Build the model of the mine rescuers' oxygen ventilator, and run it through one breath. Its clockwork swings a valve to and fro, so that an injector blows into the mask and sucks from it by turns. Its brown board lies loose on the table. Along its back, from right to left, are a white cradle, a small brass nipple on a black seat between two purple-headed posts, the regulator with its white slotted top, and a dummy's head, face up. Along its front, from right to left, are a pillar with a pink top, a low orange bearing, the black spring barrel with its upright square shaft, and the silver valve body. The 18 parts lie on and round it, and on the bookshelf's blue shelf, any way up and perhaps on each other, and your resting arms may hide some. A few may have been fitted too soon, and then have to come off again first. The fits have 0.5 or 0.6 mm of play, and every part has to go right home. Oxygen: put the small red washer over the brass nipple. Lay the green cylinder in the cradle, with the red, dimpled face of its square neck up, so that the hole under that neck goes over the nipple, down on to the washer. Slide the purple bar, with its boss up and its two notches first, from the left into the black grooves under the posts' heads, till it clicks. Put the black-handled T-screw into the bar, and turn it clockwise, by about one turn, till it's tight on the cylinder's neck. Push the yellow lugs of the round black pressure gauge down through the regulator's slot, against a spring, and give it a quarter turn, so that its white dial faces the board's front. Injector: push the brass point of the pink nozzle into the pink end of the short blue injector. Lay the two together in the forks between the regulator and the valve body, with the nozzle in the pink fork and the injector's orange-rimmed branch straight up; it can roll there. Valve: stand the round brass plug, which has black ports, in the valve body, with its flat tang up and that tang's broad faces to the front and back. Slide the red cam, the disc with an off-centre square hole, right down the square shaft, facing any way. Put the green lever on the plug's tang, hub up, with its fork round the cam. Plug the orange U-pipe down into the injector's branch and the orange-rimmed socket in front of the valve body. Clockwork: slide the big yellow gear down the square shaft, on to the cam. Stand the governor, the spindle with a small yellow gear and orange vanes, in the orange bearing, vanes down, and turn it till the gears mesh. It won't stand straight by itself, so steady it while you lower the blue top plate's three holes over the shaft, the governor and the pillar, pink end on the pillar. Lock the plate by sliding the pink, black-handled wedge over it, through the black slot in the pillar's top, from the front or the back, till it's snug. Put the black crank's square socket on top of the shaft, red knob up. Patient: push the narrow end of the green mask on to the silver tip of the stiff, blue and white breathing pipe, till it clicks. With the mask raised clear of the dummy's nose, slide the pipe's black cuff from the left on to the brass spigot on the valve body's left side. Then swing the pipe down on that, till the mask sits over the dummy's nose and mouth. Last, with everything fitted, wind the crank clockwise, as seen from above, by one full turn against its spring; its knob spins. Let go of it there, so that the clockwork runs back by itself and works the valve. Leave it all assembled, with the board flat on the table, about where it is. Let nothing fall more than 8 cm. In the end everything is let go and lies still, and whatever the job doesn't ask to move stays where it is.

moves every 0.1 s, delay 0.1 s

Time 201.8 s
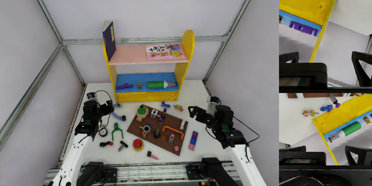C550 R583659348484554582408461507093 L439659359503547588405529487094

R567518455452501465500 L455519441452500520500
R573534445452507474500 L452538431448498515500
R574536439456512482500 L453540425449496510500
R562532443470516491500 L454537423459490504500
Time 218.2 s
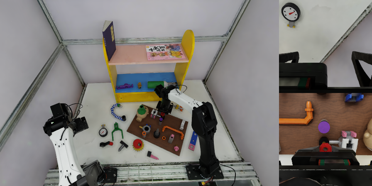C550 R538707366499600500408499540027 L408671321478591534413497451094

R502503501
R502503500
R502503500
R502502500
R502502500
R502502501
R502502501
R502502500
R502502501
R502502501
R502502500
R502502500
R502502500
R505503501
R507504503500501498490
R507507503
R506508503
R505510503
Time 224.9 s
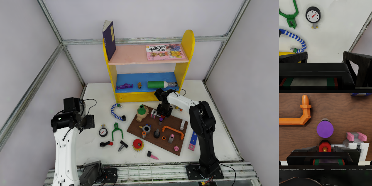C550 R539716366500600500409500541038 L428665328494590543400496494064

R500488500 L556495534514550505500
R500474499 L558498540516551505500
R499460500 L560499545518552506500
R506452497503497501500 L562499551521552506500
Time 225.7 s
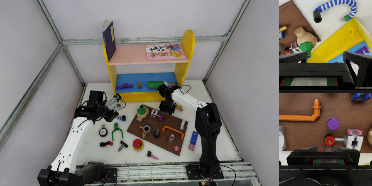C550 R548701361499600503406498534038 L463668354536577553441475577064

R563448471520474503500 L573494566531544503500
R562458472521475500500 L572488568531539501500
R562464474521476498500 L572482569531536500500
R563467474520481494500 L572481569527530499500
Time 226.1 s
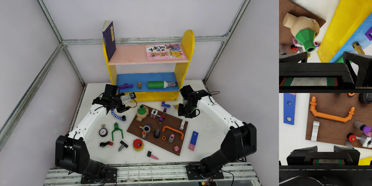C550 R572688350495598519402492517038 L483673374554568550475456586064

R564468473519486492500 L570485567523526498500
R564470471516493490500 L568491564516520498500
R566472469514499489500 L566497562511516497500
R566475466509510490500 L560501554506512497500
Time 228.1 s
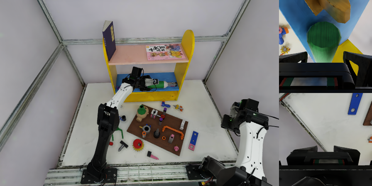C550 R620673327521591534410504544038 L519674411569557545499439579064

R499495503 L503505501
R499498503 L503505501
R499499503 L502505501
R499499503 L502504501
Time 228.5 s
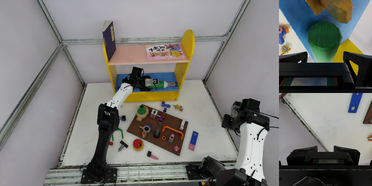C550 R620672327522591535410505543038 L519674411569557545499439579064

R499499503 L502504501
R499499503 L502504501
R499499503 L502504501
R499499502 L502504501
R499499502 L502504501
R500499502 L502504501
R500499502 L502502501
R500499502 L501499501
R500499502 L501496501
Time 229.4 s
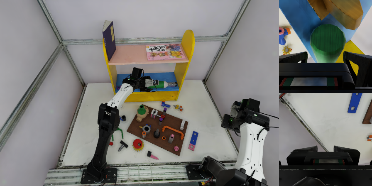C550 R620672327521591536410504543038 L519676411569558543499440580064

R500499502 L501496501
R500499502 L501496501
L501497501
L501497501
L501498500
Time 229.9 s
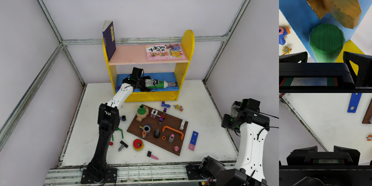C550 R620672328521591536410504543038 L520676411569557544499440580064

L500499500
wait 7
L503501501
L505502502
L507503503
L509504504
L509504504
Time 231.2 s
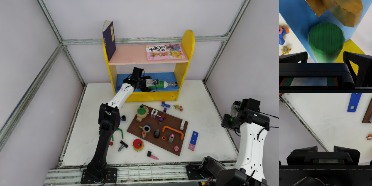C550 R620672328521591536410504543038 L521676412570557543500439580064

L507504504
L506504505
L505505505
L505506505
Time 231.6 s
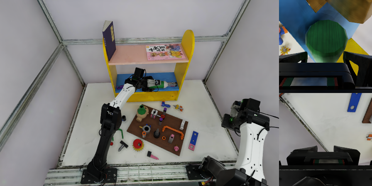C550 R620672328521591536410504543038 L524677413571556543501438579064

L505507505498498501500
L505507505498498501500
L503506504497497501500
L499507501496497501500
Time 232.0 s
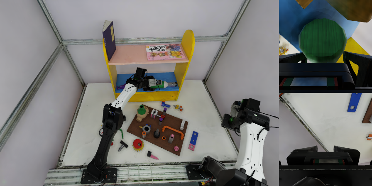C550 R620672328521591536410504543038 L526678414571555543501438578064

L498505500497497501500
L497504501497497501500
L497504501497497501500
L497504501497497501500
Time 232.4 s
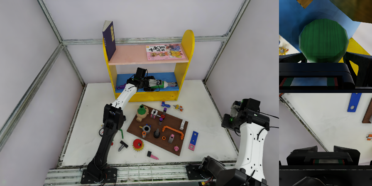C550 R620672328521591536410504543038 L527678414571556543501438579064

L497504501497497501500
L498504501497497501500
L498504501498497501500
L498504501498497501500
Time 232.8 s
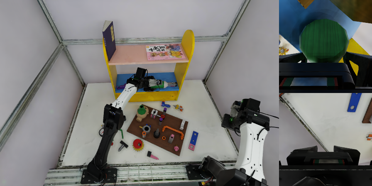C550 R620672328521591536410504543038 L526678414571556543501439579064

L498504500498498500500
L498503500
L499504500
L499503500
L499503500
L498503500
L498503500
L499503500
L499504500
L499503500
L499503500
L499504500
L498504500
L499503500
L499503500
L499503500
L498503500
L498503500
L499503500
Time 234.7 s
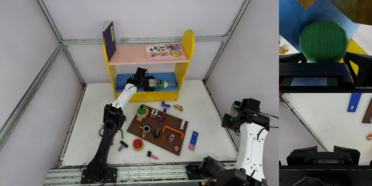C550 R620672328521591536410504543038 L526678414571556543500439579064

L499503500
L499506500498498501500
L499508500497497501500
L499508501498497501479
L499508500498497501479
L499507500498498501488
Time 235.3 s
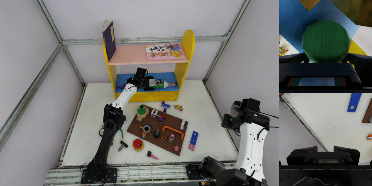C550 R620672328521591536410504543038 L526679414570556543499440580055

L499507500498498502488
L499507500498498502488
L499506500
L499506500
L499505500499499501490
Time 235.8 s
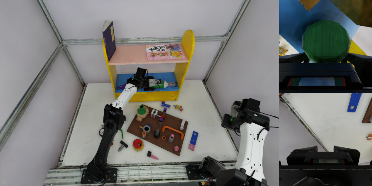C550 R620672328521591536410504543038 L526679415570556544499439580055

L499505500
L499504500
L499504500
L499498500
L499492500
L499489495
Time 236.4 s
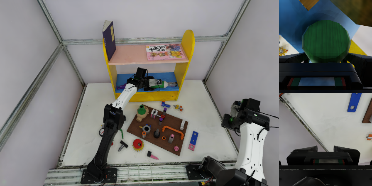C550 R620672328521591536410504543038 L526679415570557543499440580056

L499488491
L499487489
L499485486
L499484484
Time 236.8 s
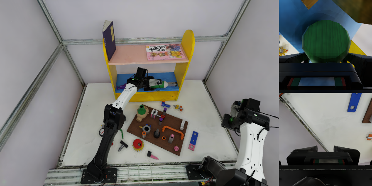C550 R620672328521591536410504543038 L526679414570557544499440580056

L499482482
L500481482
L501480483
L501481485
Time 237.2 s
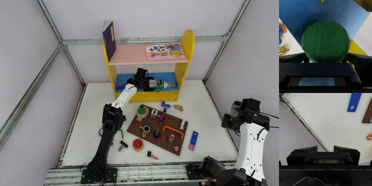C550 R620672328521591536410504543038 L526678412569558544499440580056

L501481487
L501481488
L501481488
L501481488
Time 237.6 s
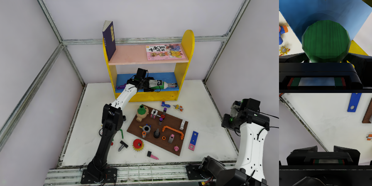C550 R620672328521591536410504543038 L526678412568558544499441580056

L501481488
L501481488
L501481488
L501482490
L502482495502502498490
L501483500504501498490
